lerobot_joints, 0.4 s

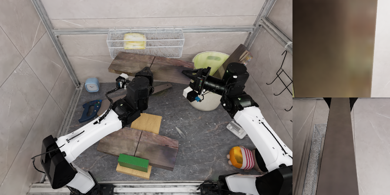R joints 11 74 73 -3 -45 -92, 360 -117 431, 55 83 -5, 4 3 100, 19. L joints -47 86 80 4 -40 -93, 389 40 426, 99 -13 -3, 3 2 100, 19. Camera -134 34 876, 64 1 -77, 0 -100 -2
{"right_j1.pos": 10.8, "right_j2.pos": 74.3, "right_j3.pos": 73.0, "right_j4.pos": -2.6, "right_j5.pos": -45.4, "right_j6.pos": -92.2, "right_grip.pos": 20, "left_j1.pos": -47.1, "left_j2.pos": 86.3, "left_j3.pos": 80.4, "left_j4.pos": 4.0, "left_j5.pos": -39.8, "left_j6.pos": -92.7, "left_grip.pos": 20}

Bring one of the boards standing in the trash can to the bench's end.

{"right_j1.pos": 10.8, "right_j2.pos": 74.3, "right_j3.pos": 73.0, "right_j4.pos": -2.9, "right_j5.pos": -45.4, "right_j6.pos": -92.1, "right_grip.pos": 0, "left_j1.pos": -47.1, "left_j2.pos": 86.1, "left_j3.pos": 79.8, "left_j4.pos": 4.8, "left_j5.pos": -39.8, "left_j6.pos": -92.7, "left_grip.pos": 61}
